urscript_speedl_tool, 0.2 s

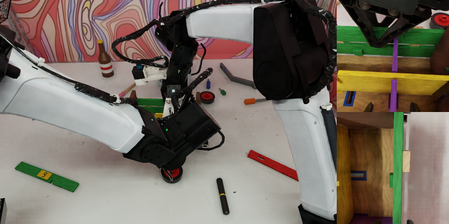R -11 418 501, -26 96 1, 8 2 100, 21. L 4 422 404, 5 50 86, 100 1 -6, 34. Camera 495, -2 68 74, 100 3 0

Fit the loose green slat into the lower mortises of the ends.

speedl(in_tool([0.000, 0.000, 0.003, -0.01, 0.01, 0.00]), a=5) # right
rq_move(195) # right
speedl(in_tool([-0.007, -0.001, -0.054, 0.00, 0.00, 0.00]), a=5) # left
rq_move(163) # left
